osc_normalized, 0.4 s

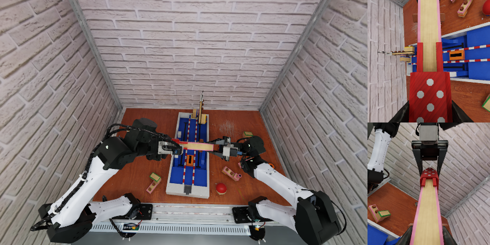R 208 -54 322, -1 99 10, 78 -6 62, 31. L 202 115 346, 50 -53 -69, -78 7 -62, 46. Camera -118 50 890, 63 1 -78, 2 -100 1

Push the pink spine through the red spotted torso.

[-0.015, 0.020, -0.030, -0.012, 0.035, 0.039, 0.39, -0.034, -0.125, 0.062, -0.121, 0.004, -0.139, 1.00]
